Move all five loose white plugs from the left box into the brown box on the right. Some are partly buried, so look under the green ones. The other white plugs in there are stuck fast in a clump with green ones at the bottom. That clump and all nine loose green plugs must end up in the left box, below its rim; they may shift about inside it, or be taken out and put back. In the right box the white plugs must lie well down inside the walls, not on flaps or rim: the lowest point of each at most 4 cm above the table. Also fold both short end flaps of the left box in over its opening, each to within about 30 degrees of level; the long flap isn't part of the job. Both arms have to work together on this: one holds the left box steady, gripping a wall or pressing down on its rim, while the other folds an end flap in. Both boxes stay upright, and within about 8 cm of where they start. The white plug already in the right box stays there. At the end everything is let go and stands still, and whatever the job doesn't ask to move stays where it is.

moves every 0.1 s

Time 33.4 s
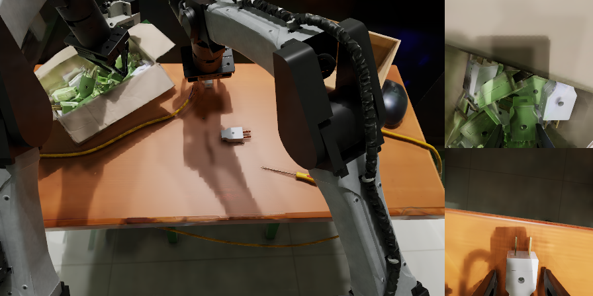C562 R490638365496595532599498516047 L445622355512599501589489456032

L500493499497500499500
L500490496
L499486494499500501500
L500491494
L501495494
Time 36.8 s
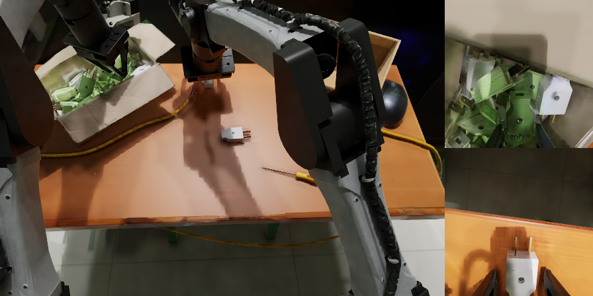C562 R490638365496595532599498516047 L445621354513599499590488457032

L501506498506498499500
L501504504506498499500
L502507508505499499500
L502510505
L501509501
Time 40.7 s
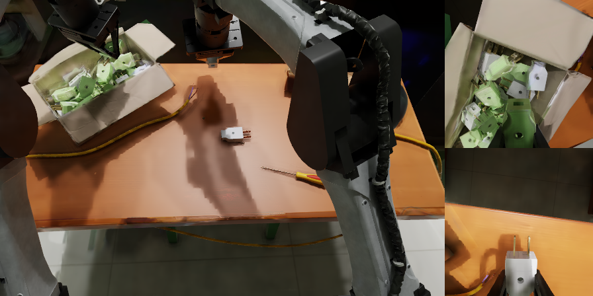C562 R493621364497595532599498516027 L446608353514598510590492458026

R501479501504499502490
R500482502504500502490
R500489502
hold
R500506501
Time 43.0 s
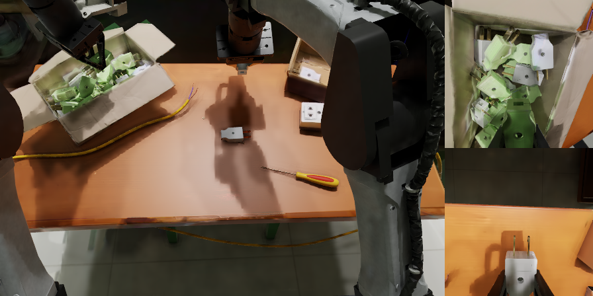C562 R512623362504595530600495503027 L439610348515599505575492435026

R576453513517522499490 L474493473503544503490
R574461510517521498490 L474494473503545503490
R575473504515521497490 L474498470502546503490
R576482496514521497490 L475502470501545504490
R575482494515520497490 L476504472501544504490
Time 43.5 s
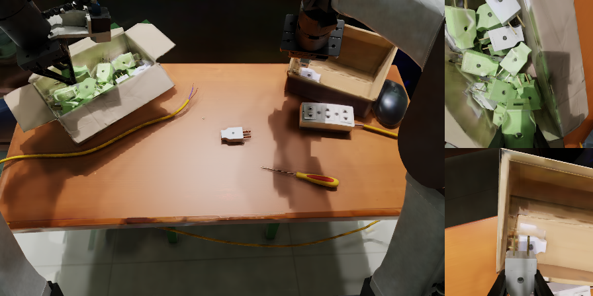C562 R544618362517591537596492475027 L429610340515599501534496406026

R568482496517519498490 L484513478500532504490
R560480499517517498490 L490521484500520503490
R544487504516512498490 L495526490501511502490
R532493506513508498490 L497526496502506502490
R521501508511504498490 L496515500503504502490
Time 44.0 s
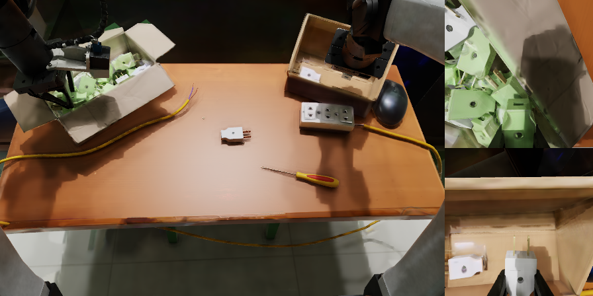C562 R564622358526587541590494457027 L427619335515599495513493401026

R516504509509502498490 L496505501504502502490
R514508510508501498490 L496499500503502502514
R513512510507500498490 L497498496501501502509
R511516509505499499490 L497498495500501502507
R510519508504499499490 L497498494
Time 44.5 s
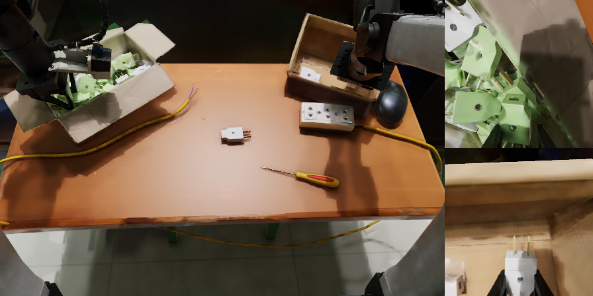C562 R569629359527585545589495455027 L427620337514599498512497401035

R506510507504499499490 L498498494
R502501507504498500490 L498499496
R499494508504498500515 L499500497
R499494507503499500515 L499501498
R500494505503499500514 L500501498
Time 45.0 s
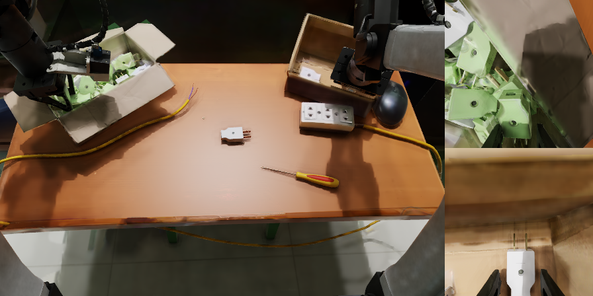C562 R571632359528585546589495455041 L427620335513599498512497401035

R500495505
R500495504
R500496502
R500497501
R500497501
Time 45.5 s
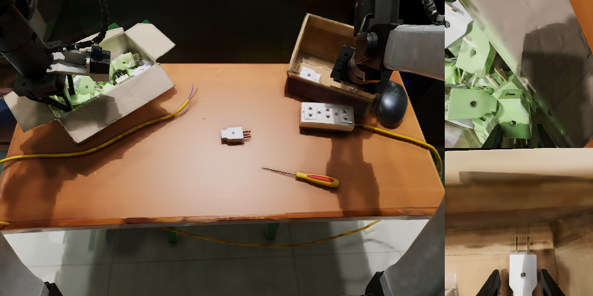C562 R571632360527584547589496456041 L427620335512599498512497401035

R500497500
R500497500
R500497500
R500497500
R500497500
R500497500
R500498500
R500498500
R500498500
R500498500
R500498500
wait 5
R495487499 L498487501
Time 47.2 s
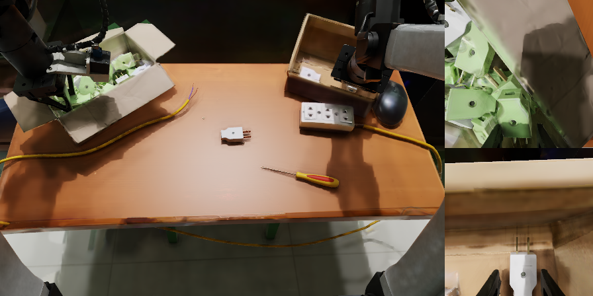C562 R571631361527583548589496456041 L427620335512599498512496401035

R491473499 L497474502
R485459498 L500467507501496500500
R482448500 L505469511501493499500
R476454496495497502500 L517483513499483498491
R475466489489494504500 L527495517497474496491
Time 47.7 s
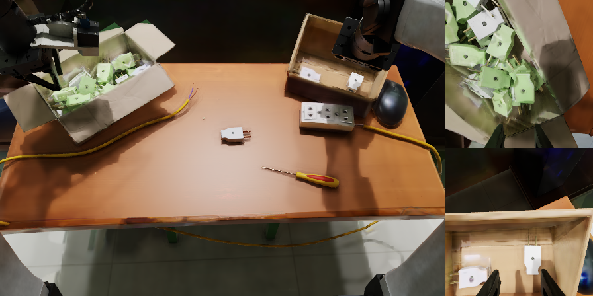C562 R565614362525583551591498458041 L426607338512599503521500402028

R473483480480489508500 L536504524496467495489
R467493473474484511500 L541507530497464494493
R466501472473482512500 L541507532498461494489
R466511472472482512500 L540506533499460494493
R474521474476486508500 L534505531499464495493
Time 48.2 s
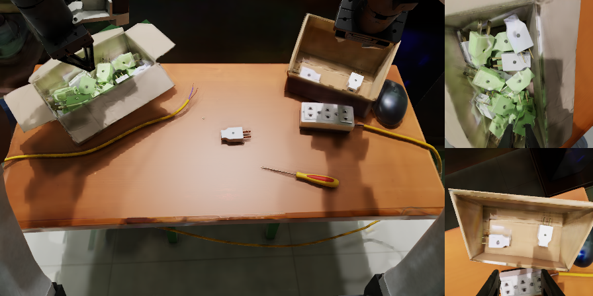C562 R557604358508592538596503472041 L439606346514599506559497419012

R482522479481491505500 L530506528500469495500
R488518484487494503500 L520507520499478496500
R491513492491496502500 L512508514500486497500
R492511496494497501500 L508507513501493498500
R494511498495498501500 L507508511501497498500
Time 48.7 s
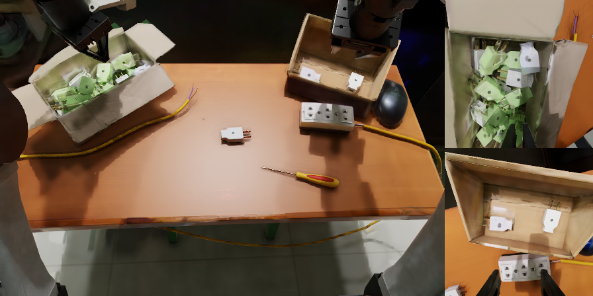C562 R554607354504596528597503477041 L444606349514599508575494434009

R495510498496498500500 L507508510
R497507499497499500500 L507508511
R498502500 L507507510
L505505508
L503501505
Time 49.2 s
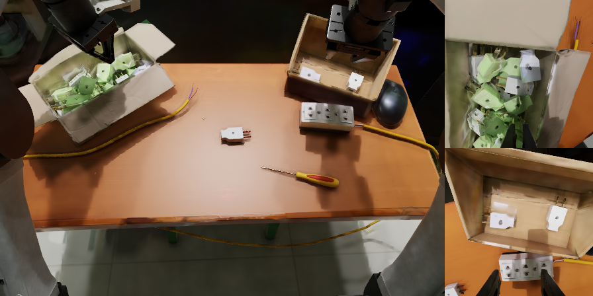C562 R553609353503597525598503478041 L445609351515599507576493435009

L501498503
L500499502
hold
hold
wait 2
L504512499495500498500
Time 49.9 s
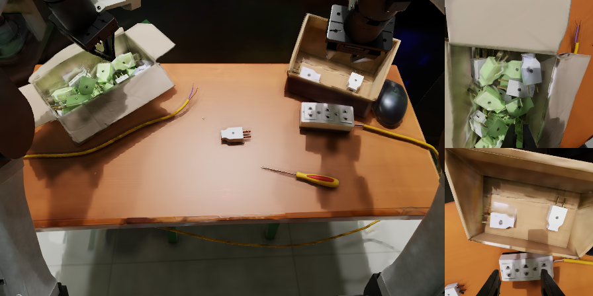C562 R553609353503597525598503478041 L446608352516598509576494435009

L509524498491501495500
L511534496487501493500
L513537492485501492500
L510529489489501494500
L508519488493501495500
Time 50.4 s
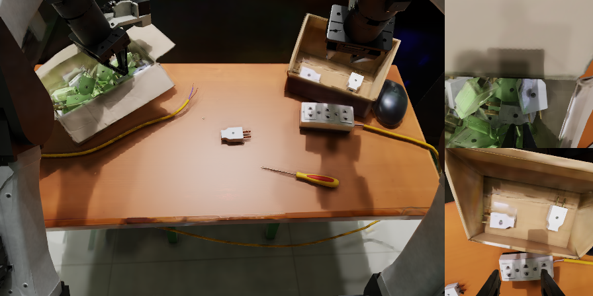C562 R553609353503597525598503478041 L449621353523597497574481436009

L505509489496501497500
L503503493
L502498496
L502497495
L501497495
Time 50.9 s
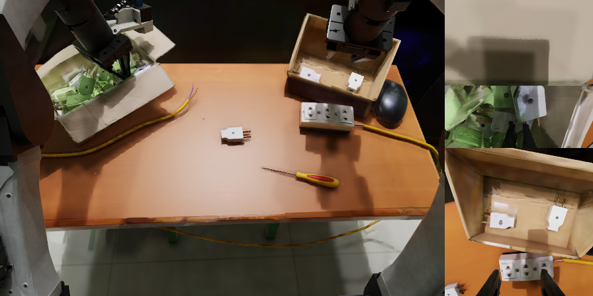C562 R553609353503597525598503478041 L450623352524597496574479436009

L501497494
L501497495
L501497496
L500495498
L500494498
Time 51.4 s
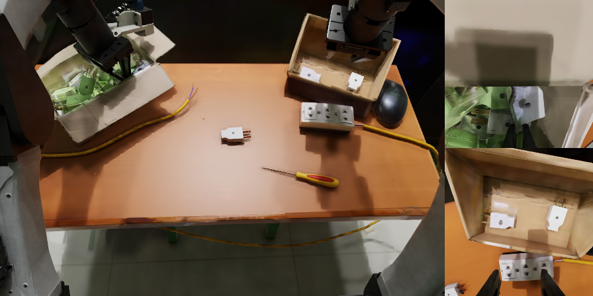C562 R553609353503597525598503478041 L450624351525597494574477436009

L500494498
L500496499
L500498499
hold
hold
hold
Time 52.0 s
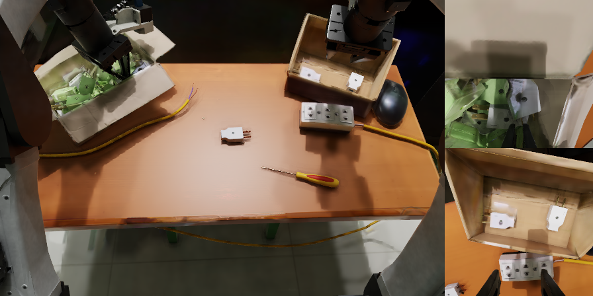C562 R553609353503597525598503478041 L450622351525597495574478436009

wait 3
L500502500
L499503499
L501506499
L502508499501500499500
L502505502
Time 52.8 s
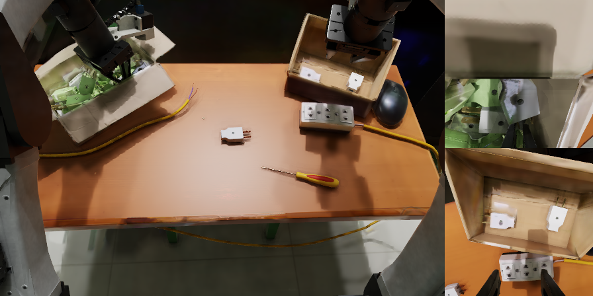C562 R553609353503597525598503478041 L450624349525597492573476437009

L501500505503500499500
L501498505503500499500
L501498505
L501499505
L501499505
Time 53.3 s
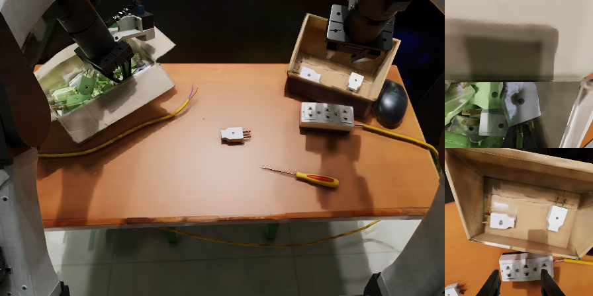C562 R553609353503597525598503478041 L450625349525596493573476436009

L500499504
L500499503
L500499502
hold
hold
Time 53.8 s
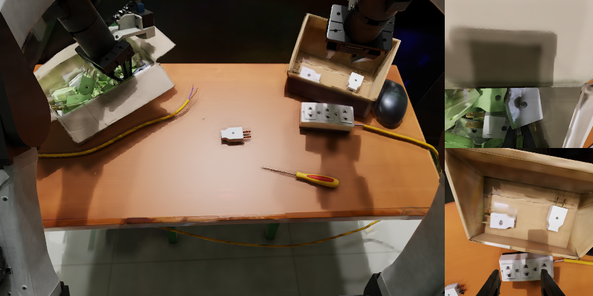C562 R553609353503597525598503478041 L450625350526596495573477436009

hold
L499500499
L500502499
L500503499
L501504499500500499500
L501503500
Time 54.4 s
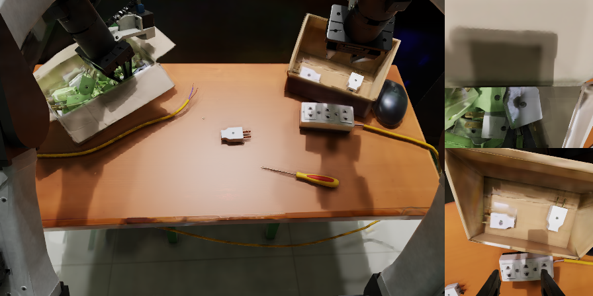C562 R553609353503597525598503478041 L451625350526596495573477436009

L501502500
L500502500
L500502500
L500502500
L500502500
L500502500
L500502500
L499502500
L499502500
L499502500
L500502500
L499502500
L499502500499500500491
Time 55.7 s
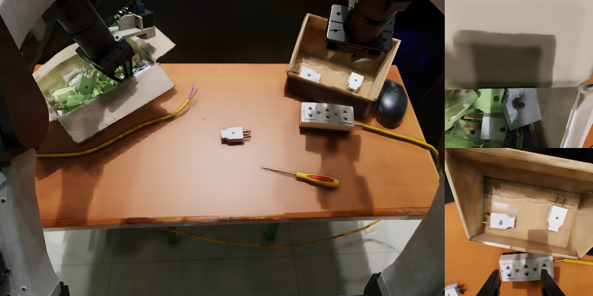C562 R553609353503597525598503478041 L451625350527596496573477436006

L500502500499500500491
L500502499
L500502498
L500502498
L500502498
L498501500
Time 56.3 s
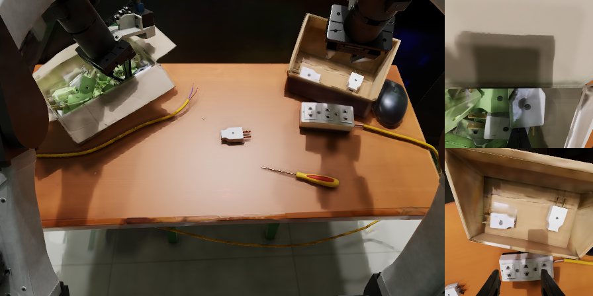C562 R553609353503597525598503478041 L451625350527596496573477435002

L495501501499499500499
L493500503
L493500504
L492497504501498500499
L491494504
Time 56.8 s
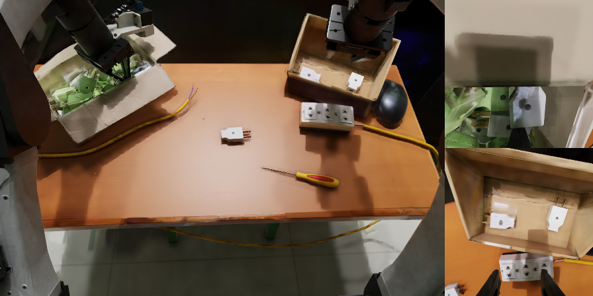C562 R553609353503597525598503478041 L450624351527596495573477436001

L492489502502498500499
L493484502503499500499
L493479500504499500499
L494472500506499500499
L494455500512499500499
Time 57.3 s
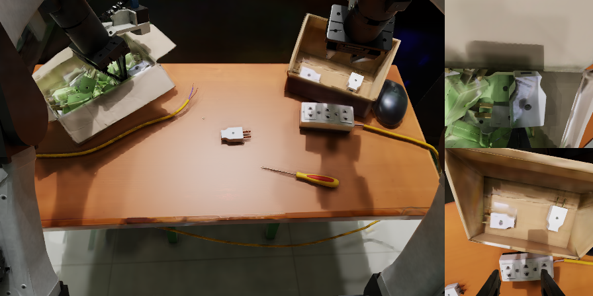C562 R553609353503597525598503478041 L449622350527596495573476436001

L494437500517499500499
L494433500518499500499
L494442499516499499499
L495467499510499499499
L496484500505499499499
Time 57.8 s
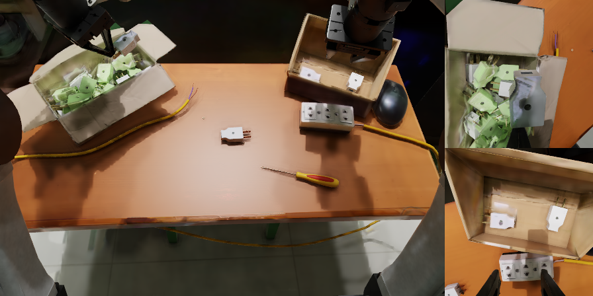C562 R553609353503597525598503478041 L448604350527596511573487433001

L496492501503499500499
L497492501503499500499
L497492502504499500499
L497492502504499500499
L497492501503499500499
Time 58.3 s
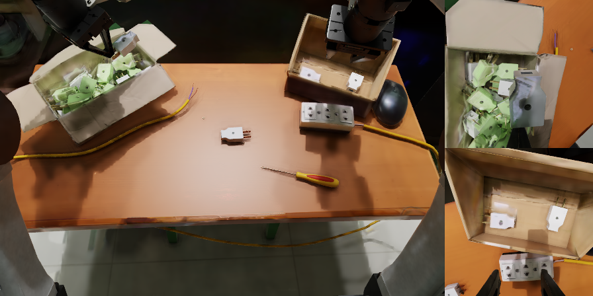C562 R553609353503597525598503478041 L447604350528596510573486433001

L497492501503499500499
L499493502503499500499
L500496502
L501499502
L500502501
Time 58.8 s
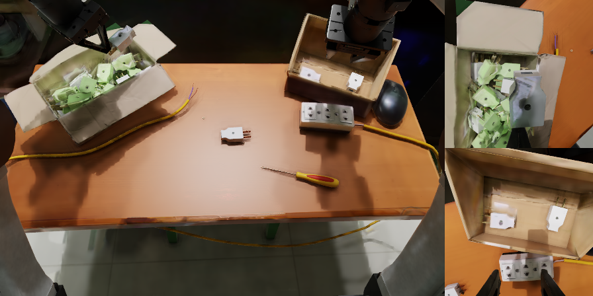C562 R553609353503597525598503478041 L447602350527595514574488433001

L500502501
L500502500
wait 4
L517503499499498501499
L534504498499495501499
L556504497499492502499
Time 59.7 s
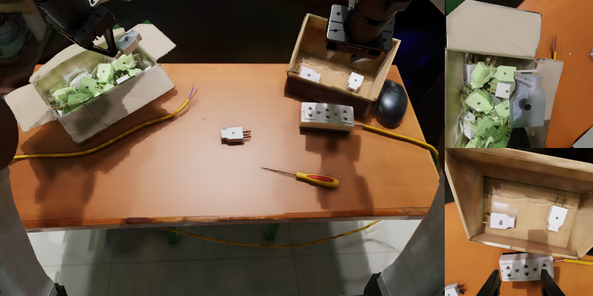C562 R553609353503597525598503478041 L452604349527595512575486436001

L573501497500490504499
L578499499501487505499
L574500500501484506499
L562505501501483506499
L554508505501482506499
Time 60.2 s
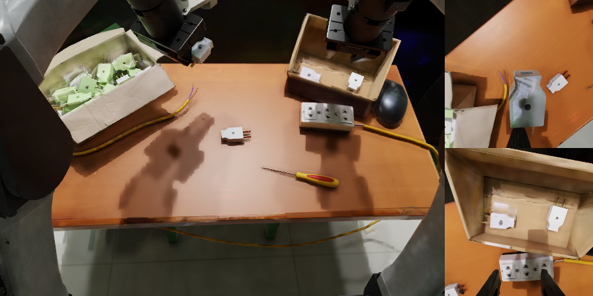C562 R553609353503597525598503478041 L484603345523596513581488442001

L541522509499483507499
L532535509497484508499
L521551507496485509499
L515559507496485509499
L510559507496487509499
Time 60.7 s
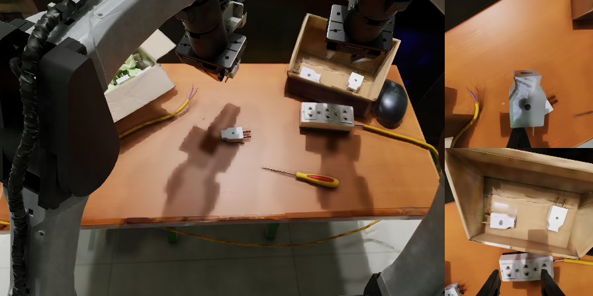C562 R553609353503597525598503478041 L497614345517598511589490455001

L507558507497489508499
L504552506499493507499
L502546505500496506499
L502541506502498504499
L501540506502499504499
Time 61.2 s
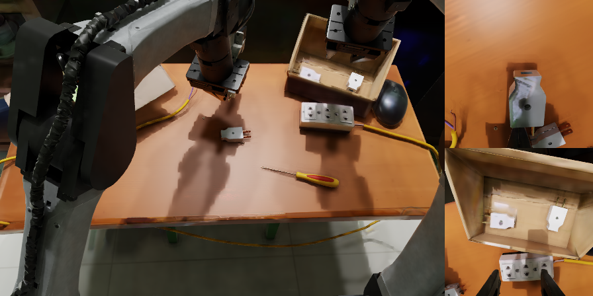C562 R553609353503597525598503478041 L498631345512599508593492464001

L501532504501500504499
L501522505501500504499
L501516505502500504514
L500514503501500504507
L499514501500500505500
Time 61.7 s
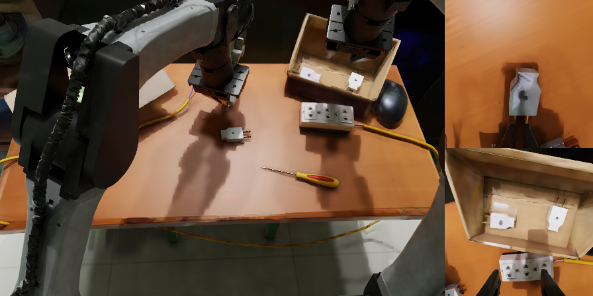C562 R553609353503597525598503478041 L499634346513599510593491464010

L498514500499500505500
L498513499499500505500
L499508500500500503500
hold
L500498502
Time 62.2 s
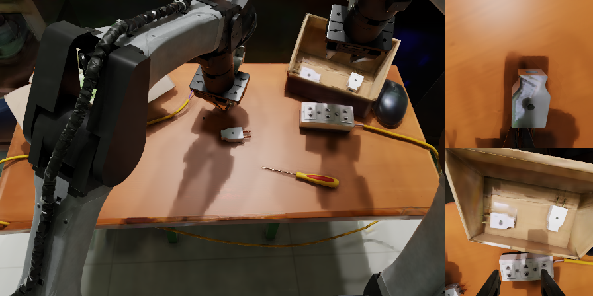C562 R553609353503597525598503478041 L498638346508599509593496464006

L500498501
L500498501
L500498500
hold
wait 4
L500498499
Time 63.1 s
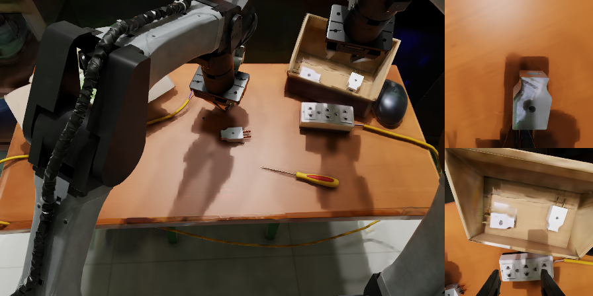C562 R553609353503597525598503478041 L498639346508599509593496464006

L500497500
L501497500
L501497500
L499480500
L497463499
R486502506498501501500 L487441500502497502514
R472505512497502502500 L478424501506493503514
R454509520495504503510 L467423499507491505521
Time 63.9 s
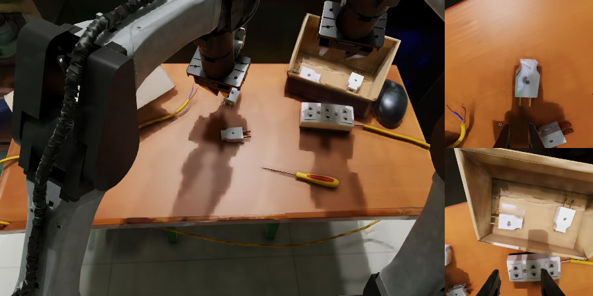C562 R548609356502597526597504478044 L497624346507599512594497465022

R443515523493506503510 L457431498506488507514
R440519515490508503508 L446452499503487509508
R441521505489509503500 L441470498501487510500
R443522491488510503500 L429486496499488511500
R444523483488511502500 L420495496500488512500
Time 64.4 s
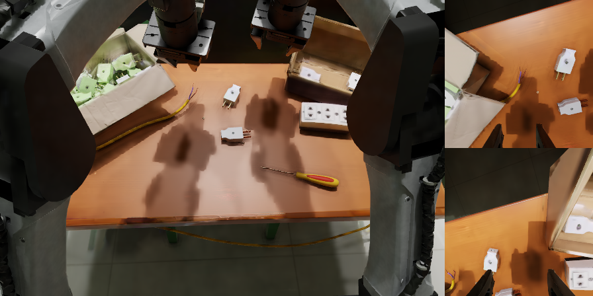C562 R521614362498598519596507473054 L477608346497598518598506480033

R449523480488510502500 L413499496500488513500
R453522481490510502500 L412499500502488513500
R468518485491509501500 L421497504504491511500
R479515489493508501500 L429497505505493511500
R491510494495506500500 L448496505504496509500
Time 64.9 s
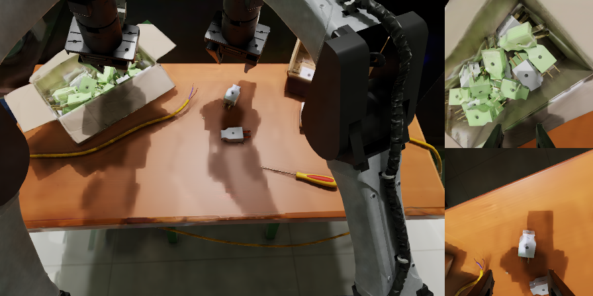C562 R503619357496599512594508466054 L446609344482597515598518498033

R499508495496504499500 L463496506504498507500
R503507498496503499500 L480496505503500505500
R503507499497502499500 L489496503502501503500
R503507499497501499500 L493495503502501503500
R503508499497501498500 L494495502502501502500
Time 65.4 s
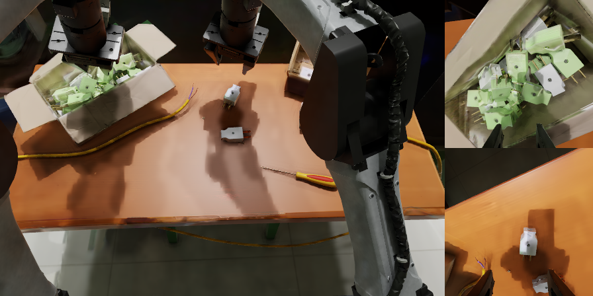C562 R503620356496599510593507464054 L440610345479596516598522499033

R503507499497500499500 L493495502
R502505499 L494495502
R502502499 L494495502
L496497501
L498498501
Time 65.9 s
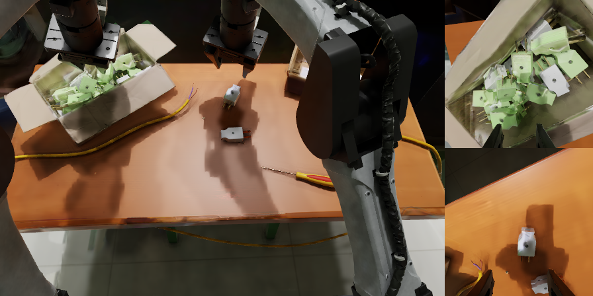C562 R503621356497600508593506463054 L439609345478596517597523499033

L499498501
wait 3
R501515496497503499500
R501529491494507499500
R501537488492508499494 L494509504500499505500
R500538489493509500494 L488519508500498509500
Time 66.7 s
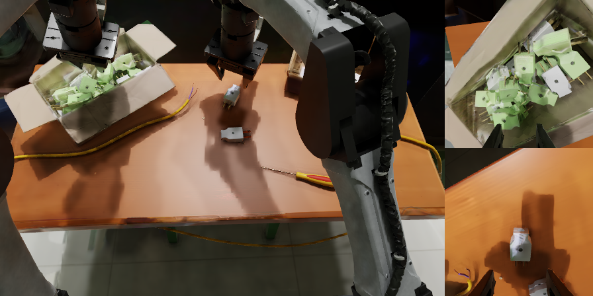C562 R504628352499600501591502459050 L438608346476595518597525499033

R498530495497506501500 L484528509500498512500
R497524499499504501500 L483537509498498513500
R497519501501503501500 L486538506497498511500
R497518502 L490536504497499508500
R498515500 L494528501497499505500
